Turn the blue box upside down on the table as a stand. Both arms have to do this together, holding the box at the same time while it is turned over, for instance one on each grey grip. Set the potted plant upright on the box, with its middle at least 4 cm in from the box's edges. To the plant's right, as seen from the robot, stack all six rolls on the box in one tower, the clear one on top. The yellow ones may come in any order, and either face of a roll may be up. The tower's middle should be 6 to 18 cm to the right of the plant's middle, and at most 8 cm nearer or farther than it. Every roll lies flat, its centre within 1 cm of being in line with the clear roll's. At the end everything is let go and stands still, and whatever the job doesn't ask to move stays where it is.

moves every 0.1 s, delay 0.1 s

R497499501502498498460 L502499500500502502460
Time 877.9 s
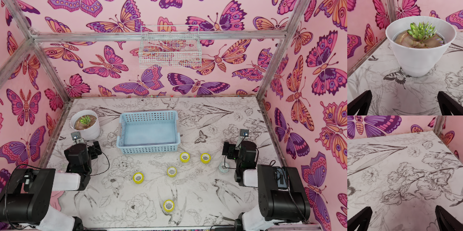C550 R575703378512546588599501486093 L396700376463537585592503539092

R494497503503495496460 L503498501501505504460
R488494506507490493460 L507496502502510509460
R481490509510485490477 L510494503503514513477
R475486512513481487487 L512491505504517517487
R471482514515479485500 L513487507506519519500
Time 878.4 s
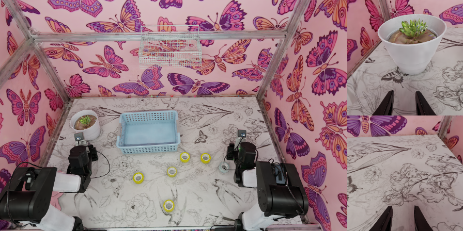C550 R572704379507543590600494496031 L398701376469535588595512529030

R470478515517478485500 L513484508508520520500
R470477514517477484500 L514482508508521520500
R470476513518477484500 L515480509509522520500
R469475513518476484500 L516480509509522521500
R468475514519476484500 L517482508509523521500
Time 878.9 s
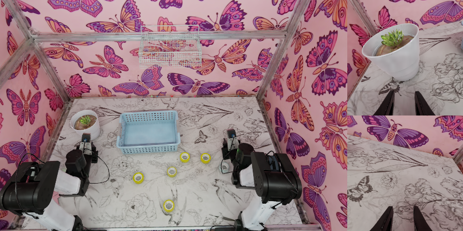C550 R563701383489530595595476519031 L403699379484526595595532507030

R468473515519476484500 L518484507509523521500
R467473515520476484500 L519485507510523521500
R467475513519476484500 L519485508510523521500
R467478512519476484500 L520485509510523521500
R467480510518476485500 L519482510512523521500
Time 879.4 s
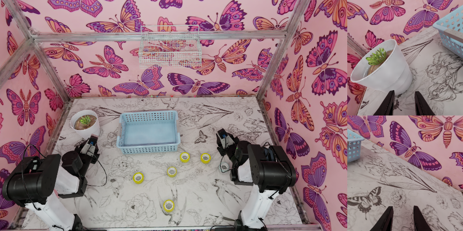C550 R554696388468517593582455536031 L408698380504521598584552485030

R467483509518476485500 L519482511513523521500
R467485508518477485500 L518485511512522521500
R467487507518477485500 L519486510512522521500
R467489505518477485500 L519487510512522521500
R467491504518477485500 L518491509512522520500
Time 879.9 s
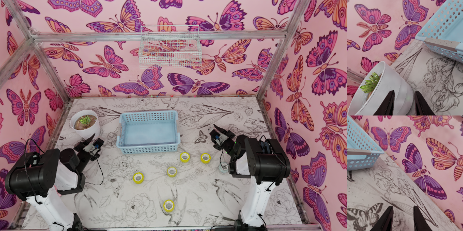C550 R544692393446507584562435544031 L414695384525514596565571473030

R467494504518477486500 L518494508512522520500
R467497503518477486500 L518497506512522520500
R468499502518477487500 L518497505512523520500
R469501501518478487500 L518498505512522519500
R469503500519478487500 L517501505511522519500
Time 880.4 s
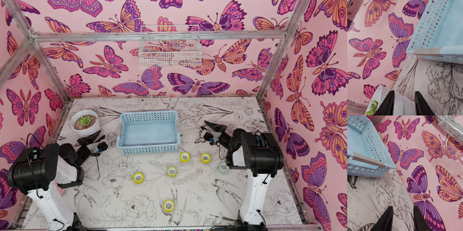C550 R534691396427501569539418542031 L420694387546510588539587470030

R469505500519478488500 L517506504510522519500
R470508499518478488500 L517509503510522518500
R471510498518478489500 L516511502510521518500
R471512498518478489500 L516512501510521517500
R472515498517479490500 L515511500509520517500
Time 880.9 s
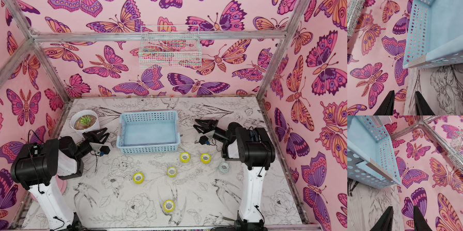C550 R525692398412497548518405526031 L426696390564511576511597477030

R474516497515481491500 L513510500508519515500
R479515496511484493500 L511510499506515511500
R483514495509486494500 L509510497503512508500
R485513496507488495500 L507510496501509505500
R486512497506490496500 L506507497501508504500
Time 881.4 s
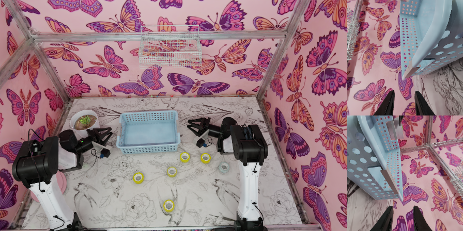C550 R518695399405498531506401510031 L429698390573515567494599485030

R487513498505490496500 L505505499501507503500
R489512498503492497500 L505504499500506502500
R490512498502492497500 L504504499499504501500
R489512498503492497500 L503504498499503500500
R490512498502493498500 L502503499499503499500
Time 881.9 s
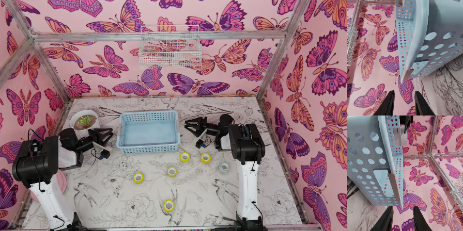C550 R515697399403499522501400502031 L429698390575516564490599487030

R492511497500495498500 L502502499
R495510497498496499500 L502502499
R496508497497497499500 L502501499
R496507498497497500500
R496506498497498500500
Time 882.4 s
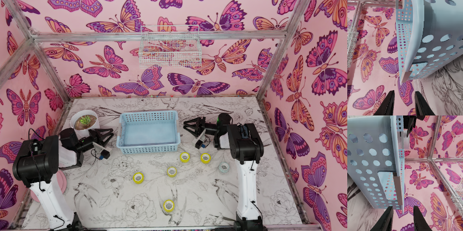C550 R514698399402500519500400500031 L430699390577516562490599487030

R497505499498498500500
R498504499
R499502500
hold
hold
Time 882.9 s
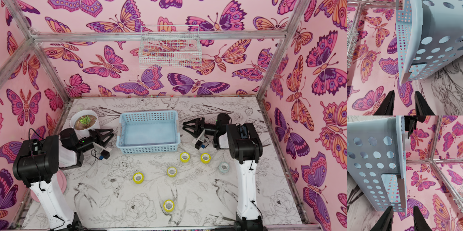C550 R513699398402500518500400501031 L430699390577516562490599487030

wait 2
R495500500 L504500503
R489500501 L509501505
R485500501 L512501506
R485500503 L513500507
R488500504 L511499508
R494500505499503500500 L505498508501497500500
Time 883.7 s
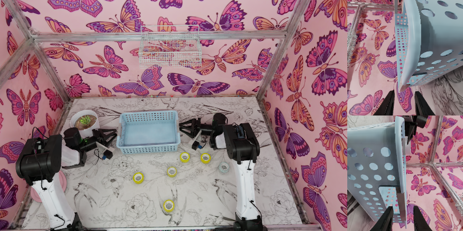C550 R507699397401500514500400501031 L435700391578516560490599486030

R496500506499504500500 L503498507501496500500
R495500506499504500500 L504498507500496500500
R493500506499503500500 L506498507500497500500
R493500505 L506498506
R494500504499502500494 L503498506500497500494
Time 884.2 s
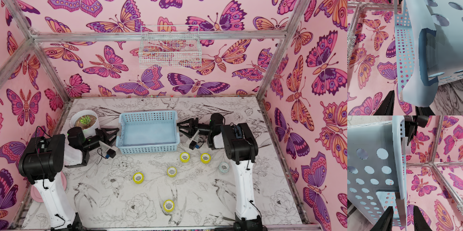C550 R505699398401500515500400501031 L437700392577517561489599487030

R495500503499502500494 L503498505500498499494
R494500502499502500489 L505498504500499499489
R494499502500501500489 L506497503501500499489
R494498501500501500489 L506496502501500499489
R494497500501500500491 L506496501501500499492
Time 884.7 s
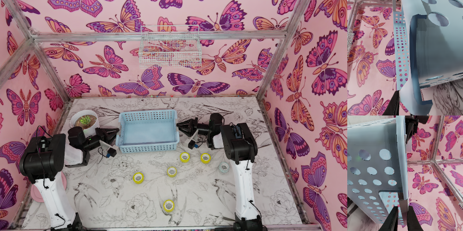C550 R505700399402501518500400503014 L436700394576517563489599487012

R494498499501500500492 L507498499500501499493
R494499498500500500495 L508499498499501499495
R494502497498500500495 L508501497497502498495
R494503497 L508501497497502498495
R494503497 L508501497497502498495
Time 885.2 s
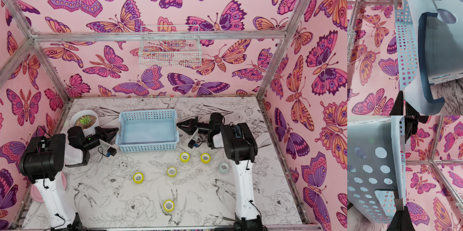C550 R505699400402500518500400500003 L436699395575516564489599489005

R494503497 L508502497497502498504
R494494497497500500504 L508493497496502498500
R494485497496500500500 L508484497496502498500
R496472497491500499500 L509471497491503498500
R496461496486499499500 L510459497486503497500
R498456496482499499500 L511454498482504495500
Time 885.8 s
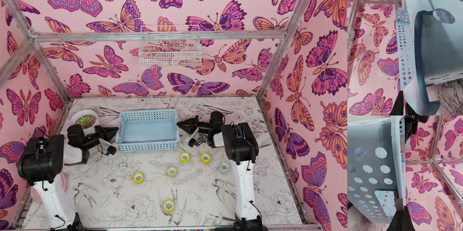C550 R506695400402502518500400510004 L436696395575520563490598481005

R499455495480499500500 L513454498479505493500
R500462494477499502500 L514461498476506491500
R501466493475498503500 L515467495474506488500
R502468492475497505500 L516470493474506486500
R503465491476496506500 L517470491475506484500
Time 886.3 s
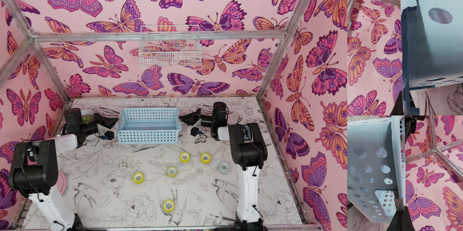C550 R508686401402507520502409541004 L438684398577530556498590456003

R504462491477496508500 L518469491476506483500
R505460491477497509500 L519469491476506482500
R505461491476497510500 L519472491476506482500
R505462490475498511500 L519474492476506482500
R505466490474498511500 L519478493475506483500
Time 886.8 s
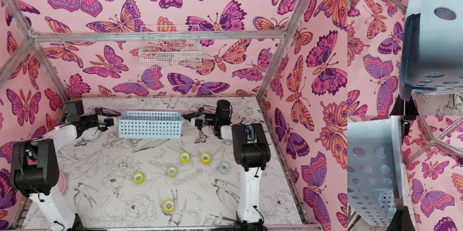C550 R512682401402504519510426566004 L442677400580533549511573432004

R505470489473499510500 L519482493474506483500
R504474489473499510500 L519485493473506484500
R504476489472499510500 L518486493472505485500
R504477490472499510504 L518488493472505486500
R503478490472499510500 L518488493472505486500
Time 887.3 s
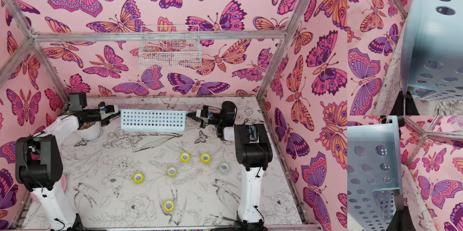C550 R516679401402500522519453586005 L446675402584537539521545413005

R503481490472499510500 L518491492472505487500
R503484490472499509500 L518492492472505487500
R503487491472498509500 L518492492472506488500
R503489492472498509500 L517492493472505488500
R502491492471498509500 L518492492472505487500
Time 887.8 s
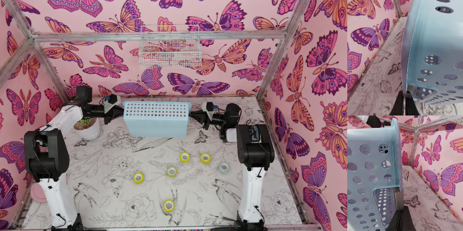C550 R520677401403498524524486596005 L450677403587541526523511403005

R502495492470498509500 L517494491471504487500
R502499493470498509500 L517495491471503487500
R502501494470499509500 L518494492471503487500
R502504494470499508500 L518494492471501487500
R502507495470499508500 L518493493471500487500
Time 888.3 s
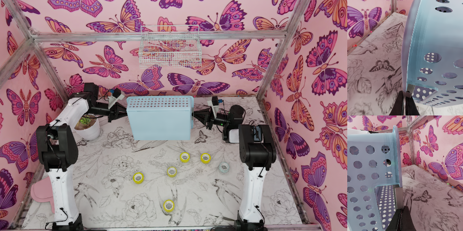C550 R524677401404497526525522594005 L454681404590542512524476406005

R502508495470500508500 L518493493471499487500
R502509496470500508500 L518492495472498486500
R502510496470500508500 L518493495472498486500
R502511498470500507500 L518493496472497486500
R502513498470501507500 L519493497473496486500
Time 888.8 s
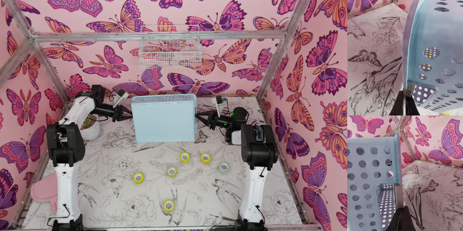C550 R528681402404498529524554581005 L458686403592539503527443422005

R502514498469501506500 L519494497473495486500
R502515498469501506500 L519495498473494486500
R503516499470501505500 L520499498473494486500
R503516499471501504500 L520501498473494487500
R503516500471501503500 L520500499474494487500
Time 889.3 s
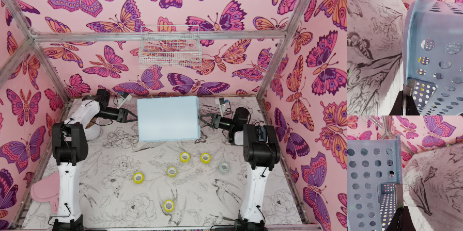C550 R533688404406503533521581554005 L462692403594533501530418451005

R503516501472501502500 L519500501476494488500
R502515502474501502500 L519500501477494488500
R502517502475501501500 L519501503478494490500
R502520502475500500500 L518503503478495491500
R500525501475499497500 L516504505480496494500
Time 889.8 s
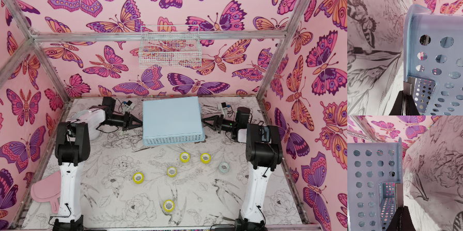C550 R538695406407512534520596520004 L467701403596527502527405486005

R498530498475498495500 L514510505480497497500
R496539494477499490514 L510520503486499502514
R496543491481499487500 L508523502491500507500
R496540489485499486500 L505521501497500510496
R493525489491497491491 L505509500501501507490
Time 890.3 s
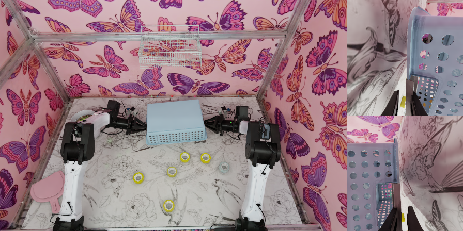C550 R540708408410531531530595492017 L469711404595532501532406509010

R493518491494496491494 L502508500503502508500
R493512493497496492500 L499509502505502508500
R494509496498496491500 L498511502505502509500
R494508495498496492500 L497511501505502509500
R495506497499496494500 L497509502505502507500
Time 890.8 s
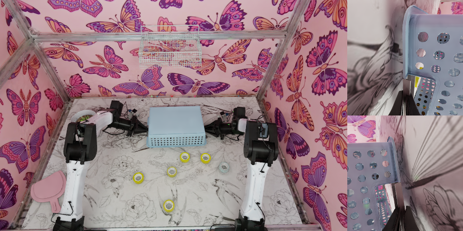C550 R541715406414544527541590483011 L469716403591542499542410510006

R495502497500496495500 L497504502505502507505
R495499497500496494500 L496501503506502507505
R498497497500497491500 L494499503505502510507
R500496498499497489500 L491498503505502512500
R502496498499497488508 L489497503505502513506
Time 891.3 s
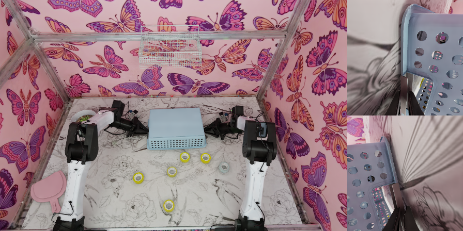C550 R541717406418553523549585480011 L469718403586551499551415509015

R505496498498497486508 L487499501504502514500
R504497497499498489505 L488499501504501511500
R504498496500498492500 L489499501503501508500
R504498496501498495500 L489499501503501505500
R504498497501499496500 L490499502504501505500
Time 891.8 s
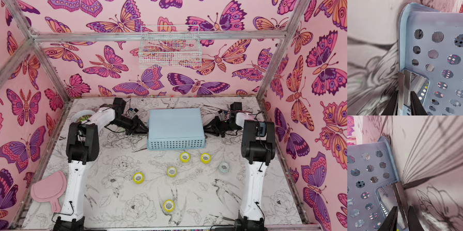C550 R541716406423560521556580480018 L468718403581559498559419508018

R503497498501499496500 L490499502504501504500
R503498498501499496500 L490499502504500504500
R503498498501499497500 L490499502503500504500
R503498498 L491499502502500503500
R503498498 L494498501
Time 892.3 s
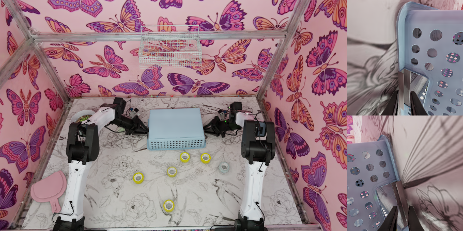C550 R542716406424561520558579481018 L468718403580560498560420504018

R502498499 L495498501
R501498500 L496498501
R501498500 L497498502
R501498500 L498499502
R500498500 L498499502
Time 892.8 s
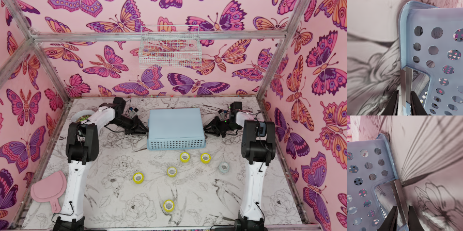C550 R542716406425563520560578481019 L467718403579562498562422504018

R500498500 L499499502
R500498500 L499499502
hold
R499498500
R499498500 L502499500
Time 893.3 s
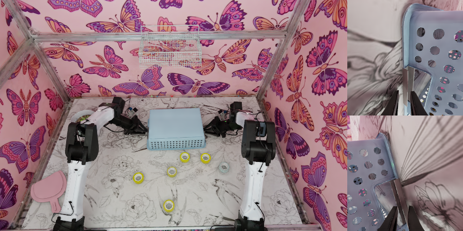C550 R542716405425563520560578481019 L466718403578562499562422505018

R499498500 L502499500
R499498500 L502499500
R499498500 L502499500
R499498500 L502499500
R499498500 L502499500
R499498500 L502499500
R503493501499500498500 L498493500500500502500
R508487501499500495500 L493487499500500505500
R511483501500499492507 L491481499502499507514
R513480502504499489507 L491477499504497508514
R516472496506497484500 L483463498507495512507
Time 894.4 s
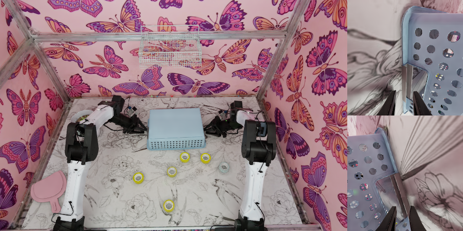C550 R543713404427566517563575479025 L465715403575566499566425505032

R518465490508496480500 L476451497510492514500
R518459479510494477540 L465444498512490516500
R518457469510493475540 L456445499513489517500
R513469464509493477524 L453458500511489517500
R508481465508493479500 L455471498508490516500
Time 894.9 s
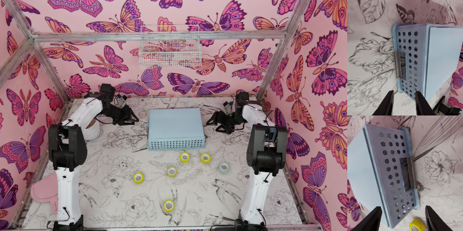C550 R549694395443579524579560492066 L452692404563576519577436500032

R503491468507493481500 L459481496505492514500
R500503471508493482500 L460484495505492514500
R497508474510493483500 L458482495506493514500
R495510477512493484500 L457479495508493514500
R493514484514493484500 L455479497510493514500
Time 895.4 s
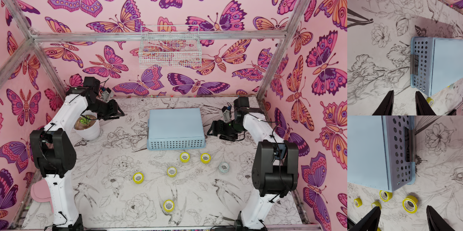C550 R546693378455586524589545505068 L436683404548582532586448505032

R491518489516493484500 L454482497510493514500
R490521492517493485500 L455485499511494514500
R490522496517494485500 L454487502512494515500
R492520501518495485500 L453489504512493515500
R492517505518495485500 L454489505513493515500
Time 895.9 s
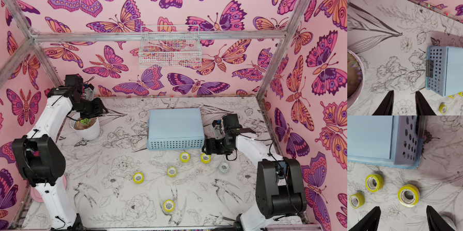C550 R540703366466589530594529521068 L419678402531584544592461510032

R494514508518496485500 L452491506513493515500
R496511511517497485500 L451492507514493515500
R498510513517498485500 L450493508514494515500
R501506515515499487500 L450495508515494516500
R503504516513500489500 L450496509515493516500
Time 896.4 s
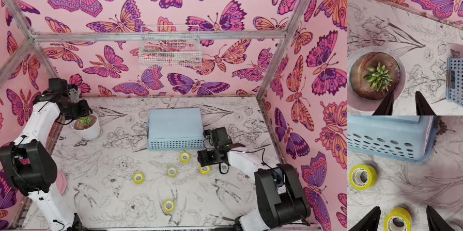C550 R537711361477589539594510531068 L400677402514582555595473515032

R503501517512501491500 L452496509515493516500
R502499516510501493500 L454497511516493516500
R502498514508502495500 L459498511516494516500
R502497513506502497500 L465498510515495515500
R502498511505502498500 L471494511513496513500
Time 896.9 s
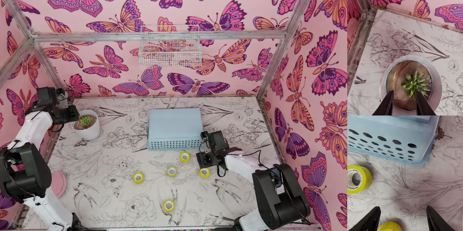C550 R537711363482588544595503532068 L384682402498577564596485521032

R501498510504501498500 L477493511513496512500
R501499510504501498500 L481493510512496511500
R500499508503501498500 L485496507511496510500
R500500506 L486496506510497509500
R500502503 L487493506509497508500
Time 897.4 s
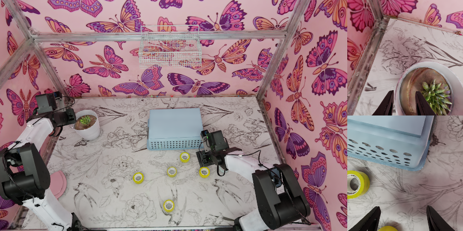C550 R537711365484586548595500532068 L379685403490572569597491524032

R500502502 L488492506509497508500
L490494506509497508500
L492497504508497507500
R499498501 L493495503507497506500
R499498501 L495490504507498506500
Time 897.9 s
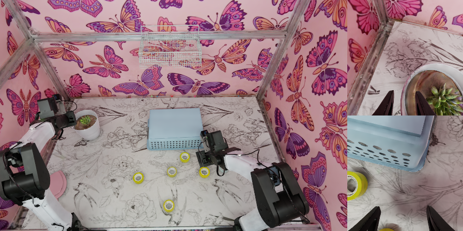C550 R538711365485587548595499531068 L377688404485569571596494526032

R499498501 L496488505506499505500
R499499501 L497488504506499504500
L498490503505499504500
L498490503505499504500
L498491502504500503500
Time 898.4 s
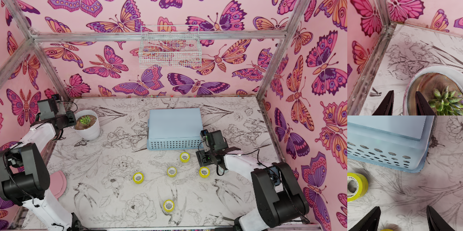C550 R538711366485586548595499531068 L376686404482566573596496528032

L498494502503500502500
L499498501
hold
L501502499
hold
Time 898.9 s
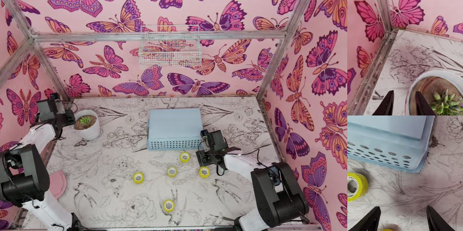C550 R538711366485586548595499531068 L375684405481563575596497527032

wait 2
R499493495500499500500
R498486490500497500500
R496485476500495500500
R495485468501494501500
R495491464501494500500
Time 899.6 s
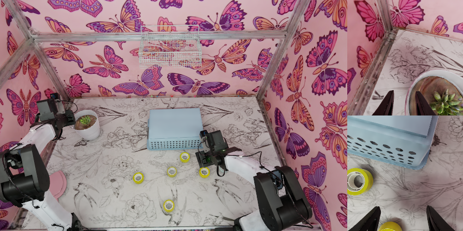C550 R536706362482585549594499535068 L375684405481563575596497527032

R499502468498496499500
R501508472497497499500
R502510476497498499500
R501509477498498499500
R501507480499498500500
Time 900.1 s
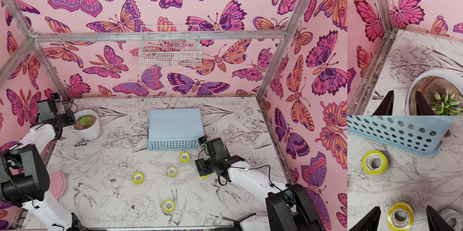C550 R534707353480586547591499540068 L375684405481563575596497527032

R502506484
R503508487
R502509491499499500500
R502511492
R501510495
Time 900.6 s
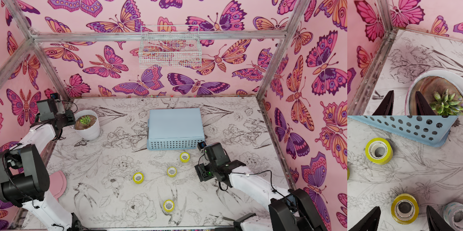C550 R534709349479587545591499542068 L375684405481563575596497527032

R501508496
R501506497
R501505497
R501505496
R502506496
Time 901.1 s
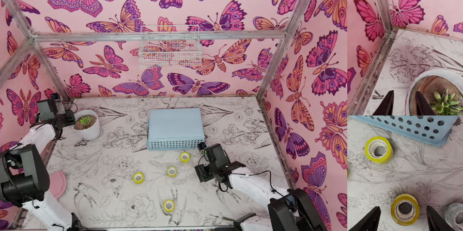C550 R534710349479586546591499542068 L375684405481564575596497527032

R502506496
R502504497
hold
hold
hold
